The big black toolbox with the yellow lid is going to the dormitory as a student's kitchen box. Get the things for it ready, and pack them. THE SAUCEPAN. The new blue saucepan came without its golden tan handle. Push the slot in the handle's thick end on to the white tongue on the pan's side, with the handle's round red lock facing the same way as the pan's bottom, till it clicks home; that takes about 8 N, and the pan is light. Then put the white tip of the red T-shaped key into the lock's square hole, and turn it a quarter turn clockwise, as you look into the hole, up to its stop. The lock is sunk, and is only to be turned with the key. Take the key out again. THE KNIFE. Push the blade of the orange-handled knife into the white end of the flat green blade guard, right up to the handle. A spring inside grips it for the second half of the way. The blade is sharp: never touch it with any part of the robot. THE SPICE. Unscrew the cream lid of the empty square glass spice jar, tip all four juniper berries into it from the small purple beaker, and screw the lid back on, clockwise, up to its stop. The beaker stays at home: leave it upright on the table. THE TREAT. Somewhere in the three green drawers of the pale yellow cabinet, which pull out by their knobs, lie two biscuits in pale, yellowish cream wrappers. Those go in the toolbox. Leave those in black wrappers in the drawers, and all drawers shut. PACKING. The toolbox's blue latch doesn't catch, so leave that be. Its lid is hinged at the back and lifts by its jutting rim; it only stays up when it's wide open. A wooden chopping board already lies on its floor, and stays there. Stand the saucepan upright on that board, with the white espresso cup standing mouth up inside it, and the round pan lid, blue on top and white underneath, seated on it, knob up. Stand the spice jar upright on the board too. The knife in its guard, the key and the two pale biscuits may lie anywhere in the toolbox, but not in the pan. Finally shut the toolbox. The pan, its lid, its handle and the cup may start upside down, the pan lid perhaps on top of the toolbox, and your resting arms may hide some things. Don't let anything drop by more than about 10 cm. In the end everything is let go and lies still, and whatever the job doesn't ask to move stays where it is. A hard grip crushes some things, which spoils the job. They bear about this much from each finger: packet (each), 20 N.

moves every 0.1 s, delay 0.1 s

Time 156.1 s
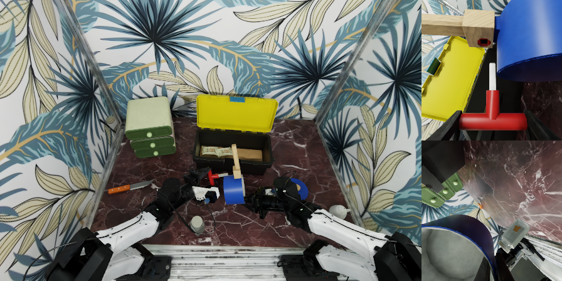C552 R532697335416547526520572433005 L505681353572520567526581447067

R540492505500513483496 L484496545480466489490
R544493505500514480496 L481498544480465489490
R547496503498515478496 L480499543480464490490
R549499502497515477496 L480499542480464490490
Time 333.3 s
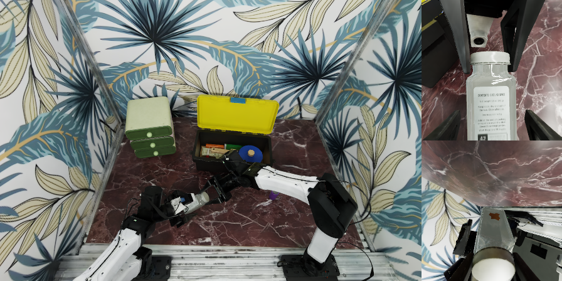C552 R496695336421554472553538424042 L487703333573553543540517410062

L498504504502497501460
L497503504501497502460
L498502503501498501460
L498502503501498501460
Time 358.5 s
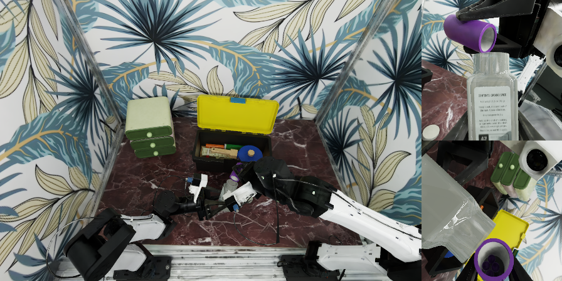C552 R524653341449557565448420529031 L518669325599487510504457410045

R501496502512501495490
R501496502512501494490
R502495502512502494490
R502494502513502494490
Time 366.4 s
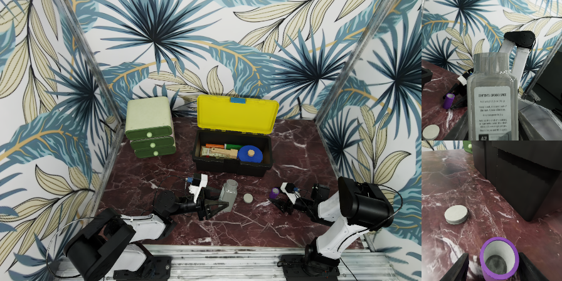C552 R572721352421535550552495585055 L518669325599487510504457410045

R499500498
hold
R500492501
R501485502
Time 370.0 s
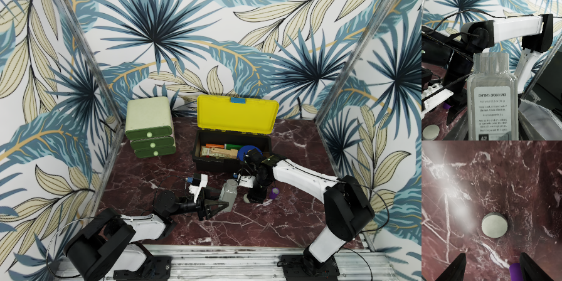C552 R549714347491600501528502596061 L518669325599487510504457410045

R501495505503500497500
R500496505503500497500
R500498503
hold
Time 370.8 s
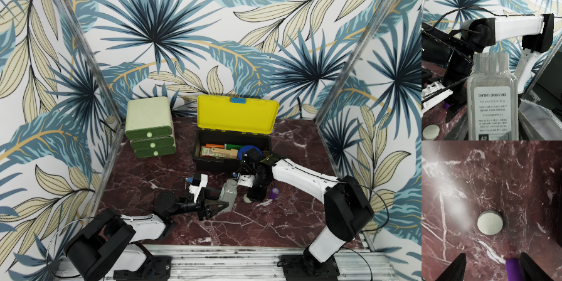C552 R549713348495600504528498596061 L518669325599487510504457410045

R497501499498499498500
R495502499497498494500
R495502499497498495500
R499502498498499496500
R504501497
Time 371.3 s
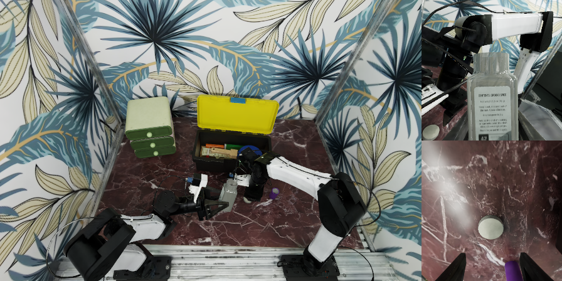C552 R547713349498600502526499596061 L518669325599487510504457410045

R503500498
R502500498
hold
hold
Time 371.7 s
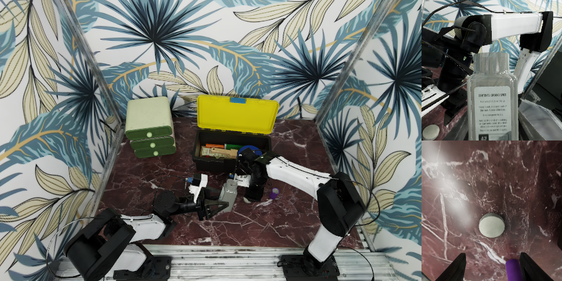C552 R548713348500600501527499596061 L518669325599487510504457410045

hold
R499507500
R498514500
R497523501
R498529500
R498529500
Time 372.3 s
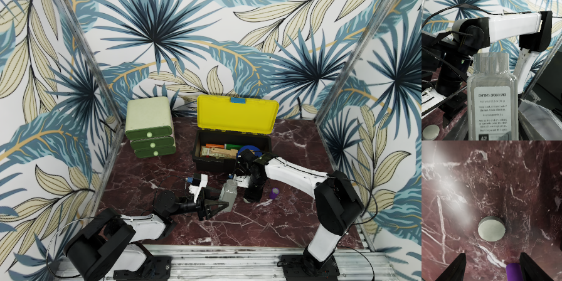C552 R547716348500600501527499596061 L518669325599487510504457410045

R498521501
R497517502
R498515501
R499516499
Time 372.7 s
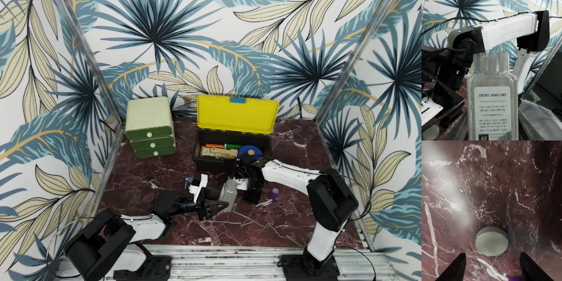C552 R547722349500600501527499596061 L518669325599487510504457410045

R500516498
R500515499
R500514499
R500514498
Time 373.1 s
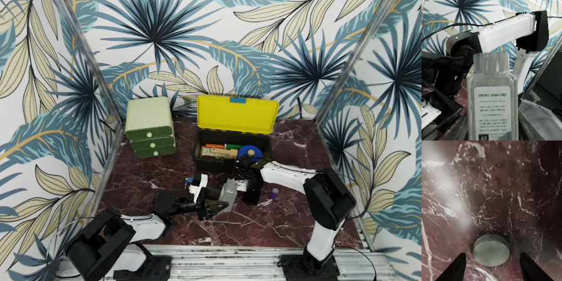C552 R547725349500600501527499596061 L518669325599487510504457410045

R501511498
R501509498
R501507498
R501507497
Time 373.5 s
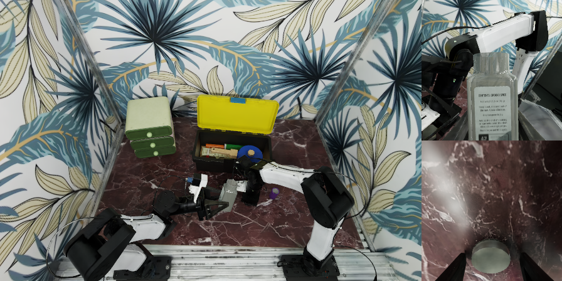C552 R546727349500600501527499596061 L518669325599487510504457410045

R502506497
R502506496
R502505497
R500503498
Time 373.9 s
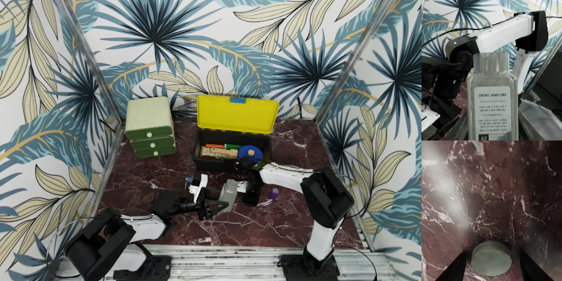C552 R547728349500600501527499596061 L518669325599487510504457410045

R500503499
R501503498
R501503498499500500460
R501502498499500500460
R501502499499500500460
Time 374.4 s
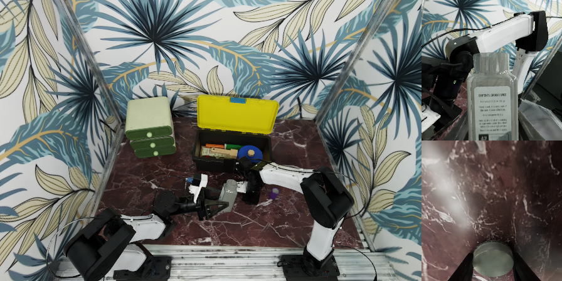C552 R547728348500600501527499596043 L518669325599487510504457410045

R501502499500500499460
R501502499500500499460
R501503499500500500460
R501497499
R501492499
R500484499
R499475500
R499471500
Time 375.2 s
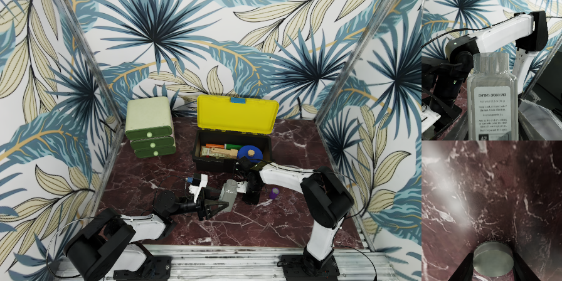C552 R547728348501600500527500596042 L518669325599487510504457410045

R497467503
R496471504503500502490
R497476503502500502490
R497481503
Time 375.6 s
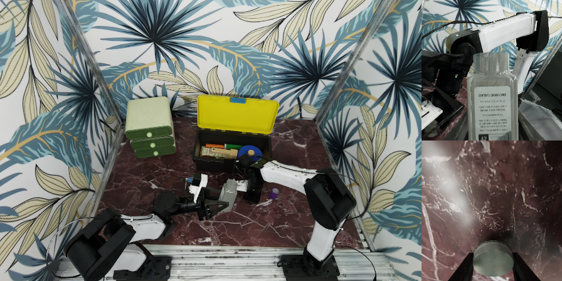C552 R547724347502600499527501596042 L518669325599487510504457410045

R497483503502500502490
R496483505503500502490
R496484505503500502490
R496485505503500502490
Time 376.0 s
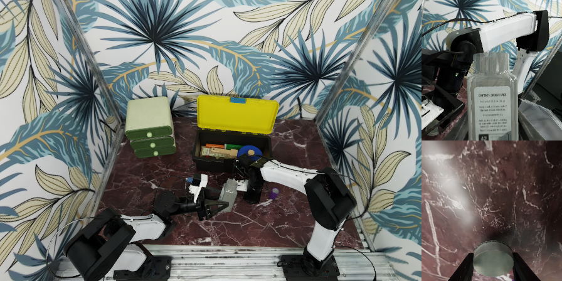C552 R547722347502600498527501596042 L518669325599487510504457410045

R498490503502500502490
R499496501
hold
hold
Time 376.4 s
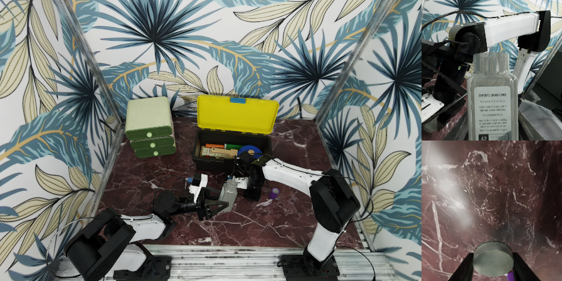C552 R547719348500600501527499596042 L518669325599487510504457410045

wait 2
R503493505500500502490 L493504496502499501490
R506485509499500503490 L485508492503499503490
R509473515498499506490 L479517490506498505490
R512463518498499509490 L477524493509497507490
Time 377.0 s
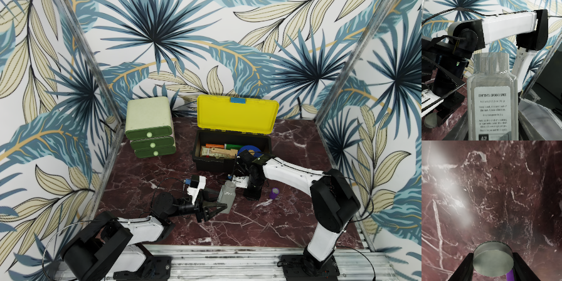C552 R547717350499600500527500596042 L515670323599487511504458409045

R511466513497498509490 L482527495508498508490
R508464506495496510490 L491531501508498509490
R505462502493495511490 L498531505511498509490
R504461501493494512490 L502533508511498510490
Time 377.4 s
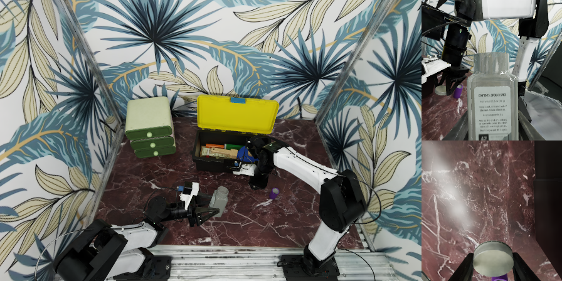C552 R550705357491600500528503596042 L510676323599492513510466407045

R501460496493495515490 L510532515512497509490
R496461488491494516490 L518528520514497508490
R493463484491495516490 L522522524514497506490
R487465480492495516490 L528512527516497504490
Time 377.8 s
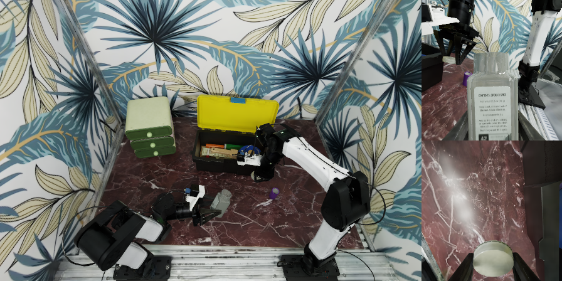C552 R550693358478597495524510596042 L513688326599503514514471405045

R485470476492496516490 L530507528516496502490
R483473474493496515490 L532508529514496502490
R483478476494497513490 L530510528511496503490
R484483481496498511490 L527508525509496503490
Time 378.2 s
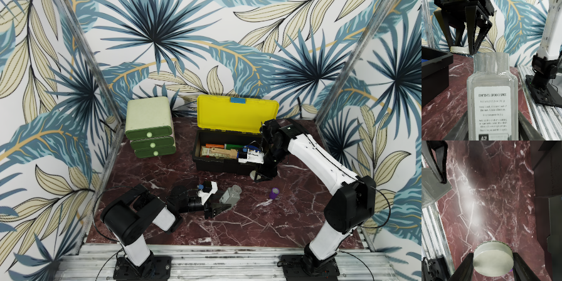C552 R547684353467594489520519596042 L523692334599505515516483403045

R485488484496498510490 L523507521507497502490
R487492486497498508490 L519510517505498503490
R490495488496499506490 L514513513502498504490
R493497490497499505490 L512511510502498504490
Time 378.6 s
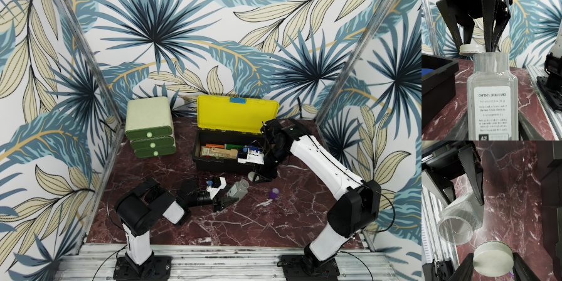C552 R544680349460591487517521596042 L529692341598504518518490402045

R495500492497500504490 L511510508501499503490
R496501493497500503490 L511510508501499503490
R497501494497500502490 L511511508501499503490
R497501495497500502490 L510510508501499503490
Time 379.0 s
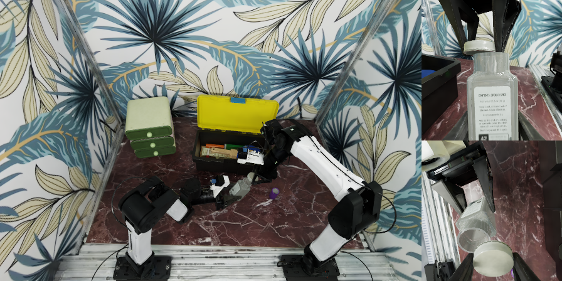C552 R543680348459590487516522596042 L532693343598505518519491402045

R497501495497500502490 L510509507
R497501495498500502490 L509509506
R498501496 L507509504
R499501498 L505508503
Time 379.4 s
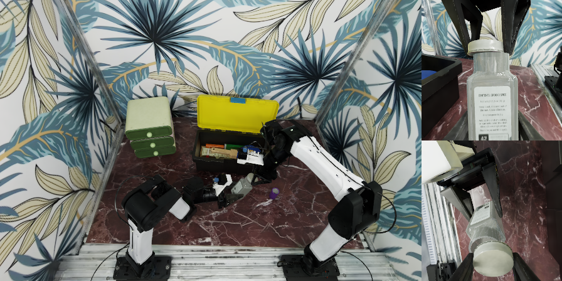C552 R543680347458589485516524596042 L534694345598506519519492402045

L504506502
L504506502
L504506502
L504506502
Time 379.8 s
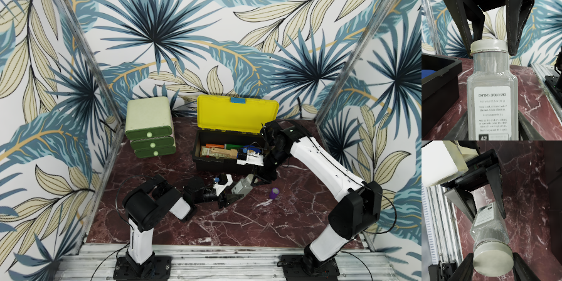C552 R543680347457589484516525596042 L534694345598506519519492402045

L503506501
L501505501
L500502500
hold
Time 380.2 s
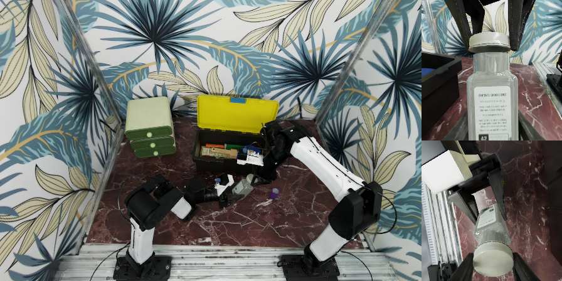C552 R542680347457589484516524596042 L535696345598508519520492402045

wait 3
R501502500
R502503500499499499490
R502503500
R501502501
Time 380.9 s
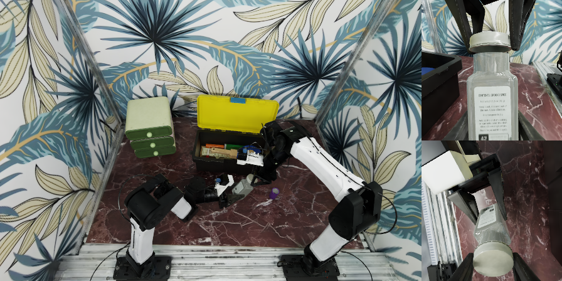C552 R543680347457589484516524596042 L535696345598508519520492402045

R501503501
R500504500
R499506500
R498508500
R497509500
R496509500
R496508500
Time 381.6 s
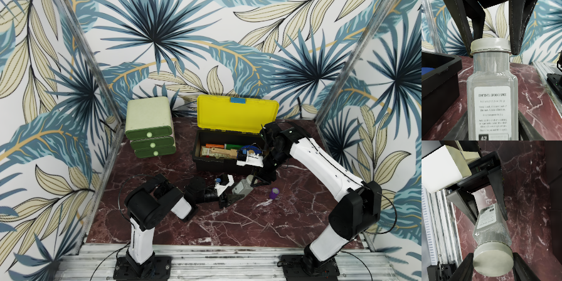C552 R542681347457589484515525596042 L535696345598508519520492402045

R496508500
R498506500
R498504501
R498503500 L500498501
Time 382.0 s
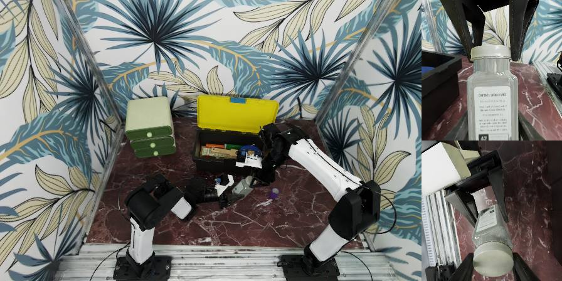C552 R542683346457589484515525596042 L535696345598508519520492402045

R499503500 L500498501
R499503500 L500498500
R499503500
R499503500 L500498501
R499503499 L500498500
R499503499
R499503499 L500498501
R499502499 L500498500
R499502499 L500497500
R499502499 L500498501
L500498501
L500497500
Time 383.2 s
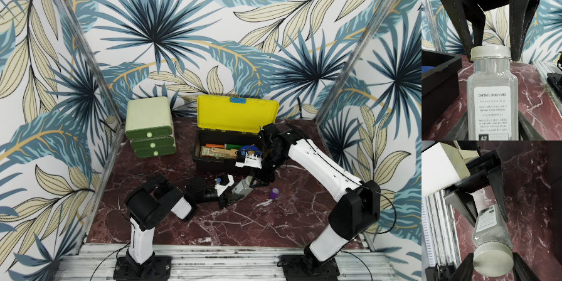C552 R542683347458589484516525596042 L535697345598509519520492402045

L500498501
L500498501
R499501499493513497490 L500498501
R499501499487526495490 L500497500
R500501499481538493490 L500497500
R500501500478543493490 L500497501
R500501500476549492490 L500497500
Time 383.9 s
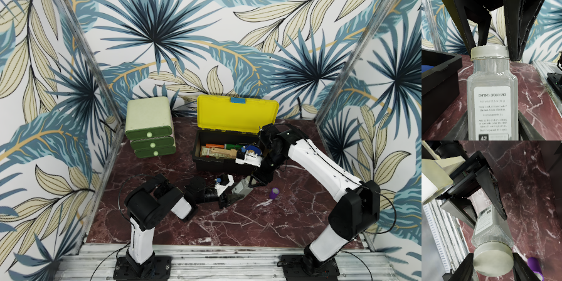C552 R541683347458589484538533586042 L535697345598509519520492402045

R500501500474553491490 L501497500
R501500501472556490490
R502500502472558490490
R502500502471559490490
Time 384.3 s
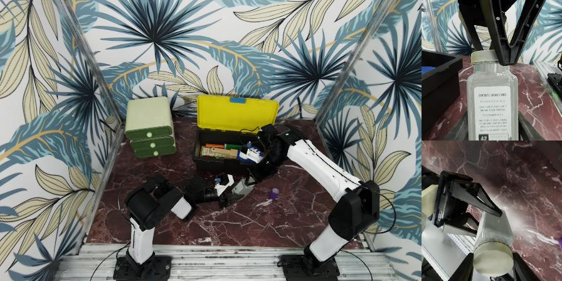C552 R541683347458589483575545549042 L535696345598508520520492402045

R502500502471559489490
R503500502473555490490
R503500503476550490490
R504500503478545491490
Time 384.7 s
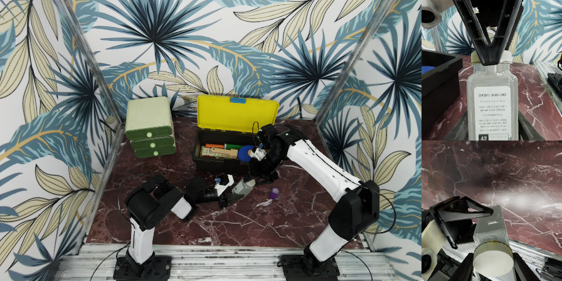C552 R540683347457588483590542491042 L535697345598509520520492402045

R504500503480541492490
R504501503482537492490
R505501503483535492490
R505501503484533493490
